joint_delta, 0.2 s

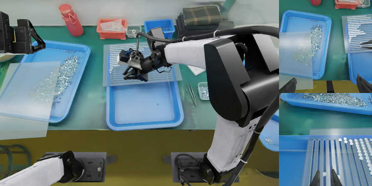R joints 22 120 74 -21 -51 -60, 353 61 49, -7 82 -56, 100 8 -1, 15. L joints 14 77 100 -84 7 11, 276 276 311, 49 0 -87, 1 -100 1, 92. Camera 50 1 552, 40 0 -91, 0 -100 0

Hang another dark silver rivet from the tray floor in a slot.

R499436477490520516499
